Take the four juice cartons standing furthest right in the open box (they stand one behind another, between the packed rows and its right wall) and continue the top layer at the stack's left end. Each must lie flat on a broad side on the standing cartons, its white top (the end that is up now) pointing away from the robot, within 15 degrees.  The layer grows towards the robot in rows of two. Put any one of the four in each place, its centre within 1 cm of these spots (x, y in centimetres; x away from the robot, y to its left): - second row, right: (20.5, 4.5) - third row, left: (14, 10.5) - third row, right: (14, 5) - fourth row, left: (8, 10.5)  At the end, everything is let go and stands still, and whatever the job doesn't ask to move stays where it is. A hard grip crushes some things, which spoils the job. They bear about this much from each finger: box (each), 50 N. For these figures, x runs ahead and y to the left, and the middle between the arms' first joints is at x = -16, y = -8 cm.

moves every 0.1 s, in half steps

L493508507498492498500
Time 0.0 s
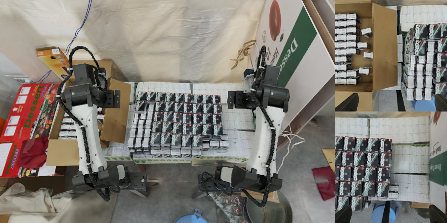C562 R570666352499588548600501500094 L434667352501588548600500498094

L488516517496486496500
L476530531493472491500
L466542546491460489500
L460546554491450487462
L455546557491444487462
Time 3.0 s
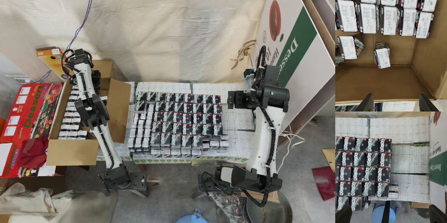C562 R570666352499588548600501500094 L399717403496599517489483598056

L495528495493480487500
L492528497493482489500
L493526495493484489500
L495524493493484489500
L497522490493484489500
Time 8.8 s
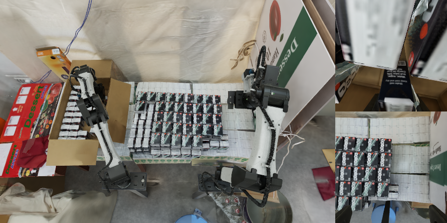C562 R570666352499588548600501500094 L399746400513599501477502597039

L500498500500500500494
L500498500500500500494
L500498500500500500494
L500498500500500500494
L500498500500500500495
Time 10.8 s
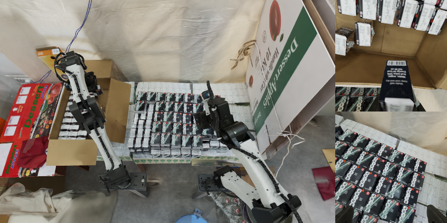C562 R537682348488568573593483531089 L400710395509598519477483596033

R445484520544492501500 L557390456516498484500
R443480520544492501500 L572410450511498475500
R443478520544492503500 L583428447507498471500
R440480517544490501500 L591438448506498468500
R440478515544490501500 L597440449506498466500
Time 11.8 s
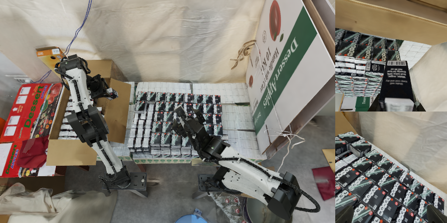C562 R513692349473540588582462543088 L426694378539590520472491595033

R430478510544484501495 L604446452506498462500
R431476508544486503500 L604450452504498462500
R429476508544484503500 L606458452500496462500
R425474505544484505500 L606464452496496461500
R431472504541484507500 L602468455494496461500
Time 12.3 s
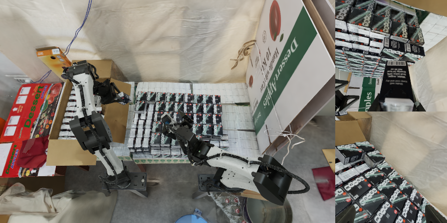C562 R499697349464527589573449545085 L442692370556581516470501596033

R427470502543482507500 L601476459492494461500
R428468500543482509500 L595484463492492463500
R430468498541482509500 L589486466492492467500
R450462494533486512500 L565478481499492476500
R457458493529486513500 L554478488503494478500
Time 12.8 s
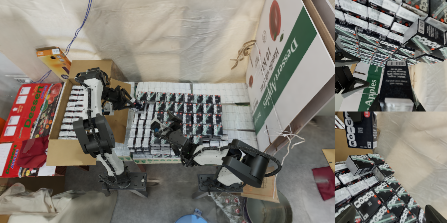C562 R488700350456513589568439542085 L456694363568573508470517594033

R459460491527486511500 L548480489502494480500
R457474489523486507500 L548482485500494480500
R457480487519486506500 L548482485502496480500
R461472487519486508500 L542478487504496482500
R463470490517486510500 L538476488506496485500
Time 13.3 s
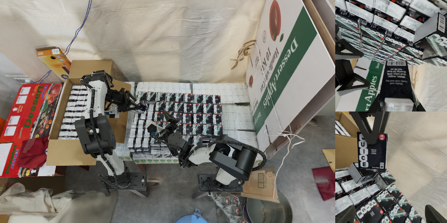C562 R484701350453507588565435540085 L461696362572569506470524592033

R463470490517486510500 L536476488506496485500
R461472489517486508500 L536478486504496484500
R459470489515486508500 L536478486504496484500
R465466490513488510500 L531476490506496487500
R471462491513490512500 L525472491507496489500
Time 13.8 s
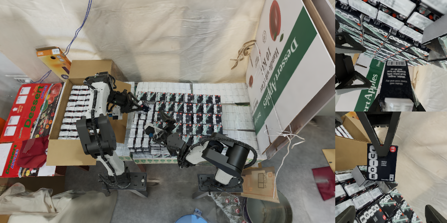C562 R481702350450504587563433539085 L464697361574567505470527591033

R475466491511490511500 L521470492509496489500
R477470491509490509500 L519472490509498489500
R477472491507492509500 L519472490507498489500
R477472491507492509500 L519474490507498491500
R481476494507492509500 L515476492507498493500
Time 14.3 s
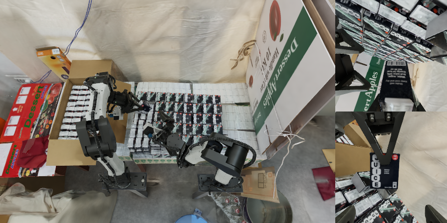C562 R479699349448500586564434538085 L465695361576565507469526591033

R488486497504496504500 L511482495505500495500
R496494498 L504492498
hold
L500504502
L500504500
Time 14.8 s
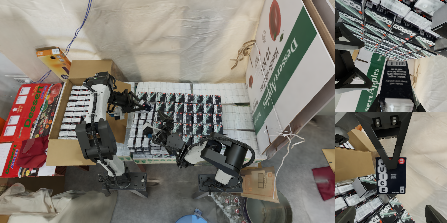C562 R478698349447498585565434539085 L467693360577563508470525592033

L500504500
L498504500
L498504500
L500504500
L500504500
L500504500
L500504500
L500504500
L500504500
L498504500
L498504502
L498504500
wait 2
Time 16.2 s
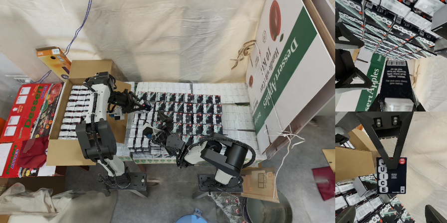C562 R478698349447498585564434539085 L467693360577563508470525592033

hold
hold
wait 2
R490492515
R481484528
R476482537
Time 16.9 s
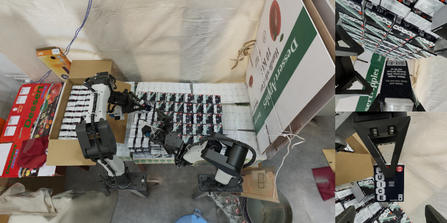C562 R475695350447496585566435538085 L467693360577563508470526592033

R477494540
R483510538499498494500
R489524529497498492500
R487536525495496489500
R485540522493496489500
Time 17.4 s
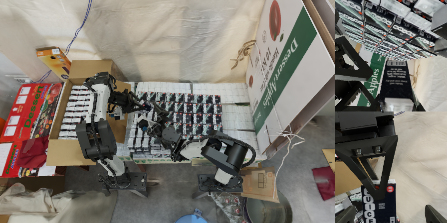C562 R472690355447494585567436537085 L467693360577563508470525592033

R485540526495498489500
R487536527495498491500
R491538521495498491500
R490538521495498491500
R488538521495500491500
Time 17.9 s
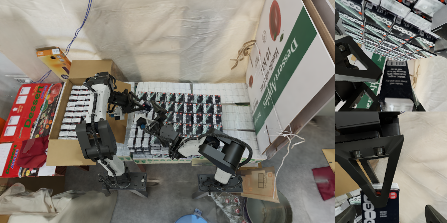C562 R470691357447494584566435538085 L467693360577563508470525592033

R490538519495500491500
R496538516495500491500
R498536514497500494495
R498536514497500494495
R500534514497500494494
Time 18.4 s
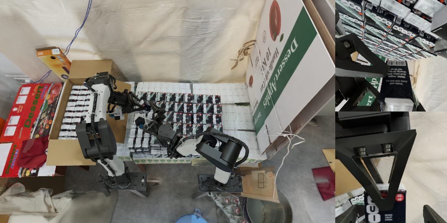C562 R469694358447497584565434539079 L467693360577563508470525592033

R501524510498500496494
R502506504500498500494
R500500500500498500494
R500498500500498502494
R500498500500500502494
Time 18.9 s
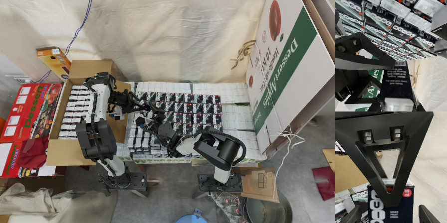C562 R469696359446498584564434540068 L467693360577563508470525592033

R500498500500500502494
R502498500500500502494
R502498500500500502494
R500498500500500502494
R502498500500500500494
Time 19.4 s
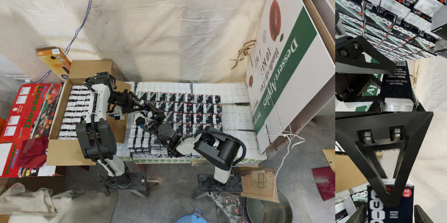C562 R469696359446498584564434540057 L467693360577563508470525592033

R500498500500500500494
R500498500500500500494
R500498500500500500494
R500498500500500500494
R500498500500500500494
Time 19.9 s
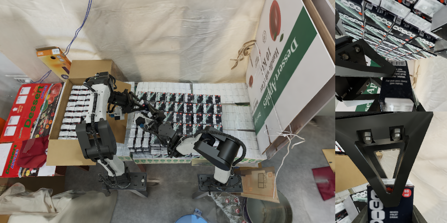C562 R469696359446498584564434540048 L467693360577563508470525592033

R500498500500500500494
R500498500500500500495
R500498500500500500495
R500498500500500500507
hold
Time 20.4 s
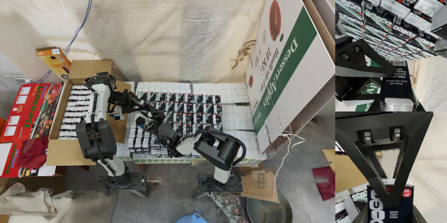C562 R469696359446498584564434540048 L467693360577563508470525592033

hold
hold
L500500500500500500517
L500500500500500500517
L500500500500500500510
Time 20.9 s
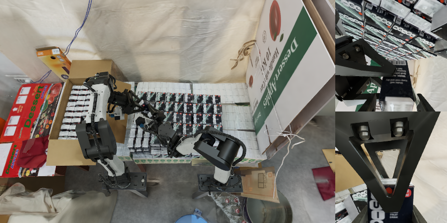C562 R469696359446499584563434540048 L467693360577563508470525592049

hold
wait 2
L488486501504500500500
L476474499510500501500
R502498502496504504500 L449466504517502510500
R504500504489508505500 L424458513526502517500
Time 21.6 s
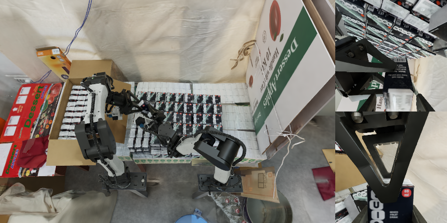C562 R469697359446500584563434540048 L463691360577564510470522593049

R504500504487510505500 L432462514526502519500
R505498507479516508500 L428490514521506527500
R511496511473524511500 L426512516516510534500
R511490509475524511500 L431516518514508532500
R511496507471528511500 L421520523512508536500
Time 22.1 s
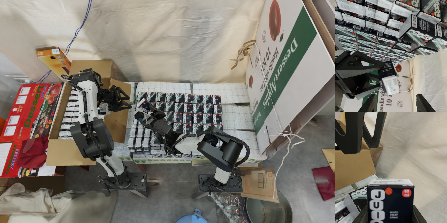C562 R469697362453509588569441543048 L451690363568572515470508595049

R512506503465530510500 L413522524511508540500
R512510501469526506500 L423516523510508535500
R516512502467528508500 L417518523508508537500
R518514502465530508500 L413520524508508539500
R514510500471526507500 L423516521506506535500
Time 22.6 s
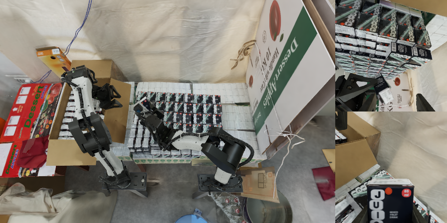C562 R470699365464525590577453544048 L438695366555582515474500597049

R514508498469528506500 L415518522504506537500
R519512496465530506500 L406520525504506539500
R517508496471526505500 L417514525504506533500
R519514496469528504500 L411518522502506534500
R523526497464530500500 L407520523502508538500
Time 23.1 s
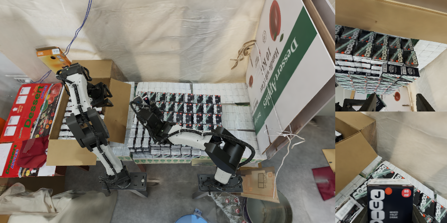C562 R470698366473540588585467541048 L426699370542590513478497597049

R523526497470526499500 L417514523502506534500
R522532501468528498500 L411518522500506536500
R526554501462530494500 L404522525498508538500
R522554501465526492500 L413518524500508534500
R524552501462526494500 L409526524496508534500
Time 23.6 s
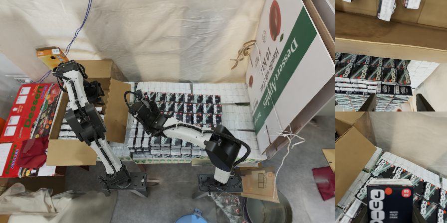C562 R469697367481553582592480535048 L414704374528595509483496598049

R528552499460528493500 L405532523494508534500
R524550501464524494500 L410526526496508532500
R524552499462524494500 L413538522494508534500
R527556495459524491500 L415542522494508534500
R525552497463524492500 L419538525496508532500
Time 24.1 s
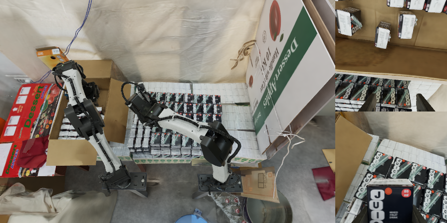C562 R470699369488568572596490526048 L404712377517598501489501599049

R525550495465522492500 L420538531500508532500
R527550491467520490500 L426534532501506530500
R525548491471518489500 L430528532503506529500
R523544491473516489500 L434524533505504527500
R523544491477512487500 L440520527505504525500
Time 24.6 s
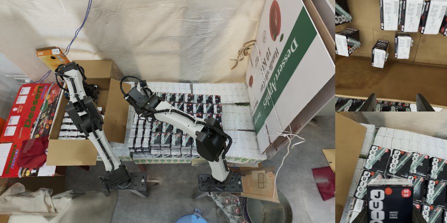C562 R471701370491578562598497517048 L398720379510599496493505600049

R523540491480510486500 L445512526505502523500
R525544495473516489500 L449506524506502521500
R524546499463522492500 L455500523508500519500
R524546499467520490500 L457498521508500517500
R529552493461522489500 L459496519508498515500
